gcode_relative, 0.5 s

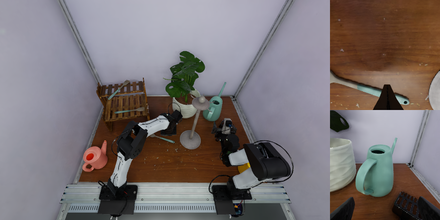R 364 -312 149, 99 -12 -7, -12 -99 6, 91. L 354 32 41, 25 0 -97, -1 -100 0, 0. Camera -116 52 883, 63 0 -78, 0 -100 0

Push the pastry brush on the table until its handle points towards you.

T2 G91 G1 X-8.9 Y0.6 Z-12.8
